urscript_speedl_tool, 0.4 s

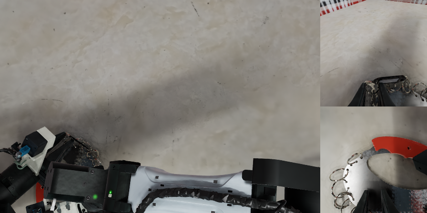R -164 754 -7, -46 88 -14, -30 -1 95, 20. L -201 738 113, 62 39 69, 74 0 -67, 20. Camera 773, -1 97 24, 100 1 0

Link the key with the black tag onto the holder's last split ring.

speedl(in_tool([0.000, 0.000, 0.000, 0.00, 0.00, 0.00]), a=5) # right
rq_move(198) # right
speedl(in_tool([-0.021, 0.000, 0.005, 0.00, 0.00, 0.00]), a=5) # left
rq_move(255) # left
